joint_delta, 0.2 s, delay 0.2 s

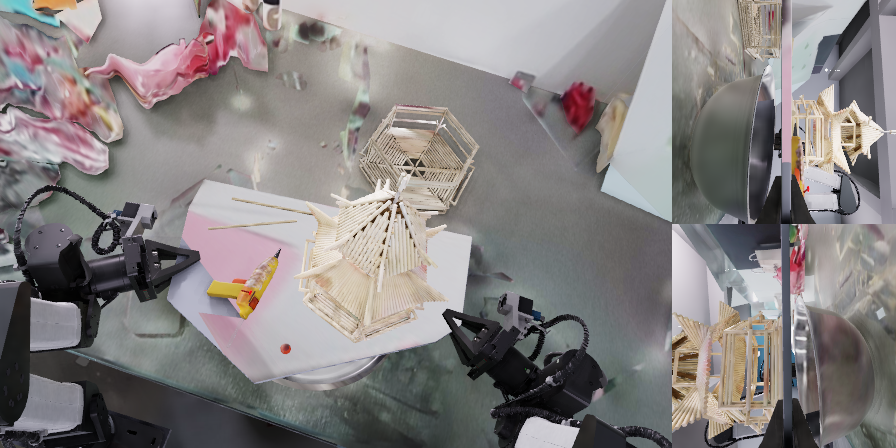R joints -15 94 17 65 -76 81, 296 -189 140, 47 88 -5, -6 -2 -100, 5. L joints 24 86 10 61 81 -78, 267 217 141, 55 -84 -4, 6 -1 100, 4. Camera -4 6 859, 49 2 -87, 26 -96 12

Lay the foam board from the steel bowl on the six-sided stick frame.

R500497503513495490495 L503493512486504521496
